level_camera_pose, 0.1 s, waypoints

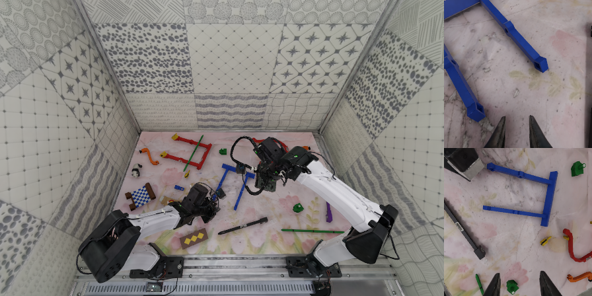R 146 654 373, -22 93 28, 21 -23 95, 42. L -23 835 341, 58 74 35, 51 1 -86, 26. Camera 881, 0 77 64, 100 0 0
R537663343478593528521477595042 L494709335558574535551501414026

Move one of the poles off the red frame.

R536666345481594527533480592042 L493706342561572534548500412026
